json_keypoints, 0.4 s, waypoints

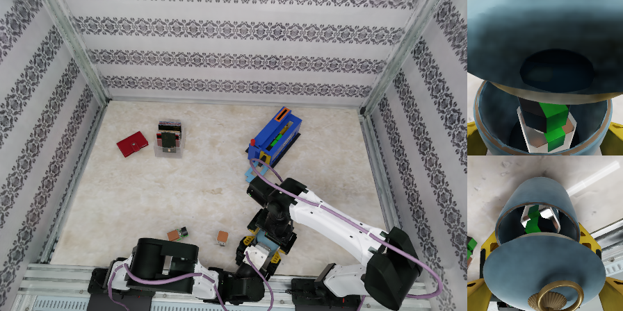R 120 -123 120, -17 10 -98, -53 -85 1, 74. L 119 -118 41, 81 -51 -29, -52 -85 4, 75. Camera -121 -27 954, 53 2 -85, 5 -100 1
{"right": {"points": [140.4, -135.5, 237.4, 144.5, -83.4, 119.6, 95.0, -163.4, 120.1]}, "left": {"points": [21.1, -56.8, 75.3, 93.9, -158.1, 42.8, 143.2, -77.4, 39.1]}}

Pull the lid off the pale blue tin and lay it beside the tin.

{"right": {"points": [142.1, -135.2, 243.2, 146.5, -81.9, 126.7, 99.1, -158.4, 124.8]}, "left": {"points": [20.8, -51.0, 65.7, 93.6, -149.4, 27.2, 141.4, -72.4, 27.5]}}
